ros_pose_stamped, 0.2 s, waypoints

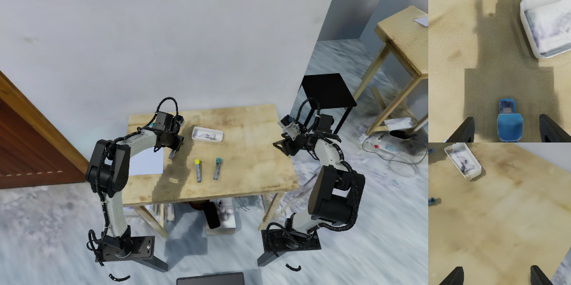R 357 -311 157, 55 55 -63, 70 -72 -2, 58. L 451 131 48, 45 -25 -86, -49 -87 -1, 58. Camera -166 -30 959, 55 -1 -84, -5 -100 -2
right_pose: {position: {x: 0.3568, y: -0.3108, z: 0.1569}, orientation: {x: -0.838, y: -0.335, z: -0.395, w: 0.169}}
right_gripper: {position: 0.0578}
left_pose: {position: {x: 0.4507, y: 0.1306, z: 0.0477}, orientation: {x: 0.932, y: -0.248, z: 0.257, w: 0.064}}
left_gripper: {position: 0.0577}

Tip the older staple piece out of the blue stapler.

right_pose: {position: {x: 0.3567, y: -0.3105, z: 0.1566}, orientation: {x: -0.839, y: -0.335, z: -0.395, w: 0.167}}
right_gripper: {position: 0.0581}
left_pose: {position: {x: 0.4481, y: 0.1294, z: 0.0463}, orientation: {x: 0.932, y: -0.251, z: 0.254, w: 0.067}}
left_gripper: {position: 0.0000}
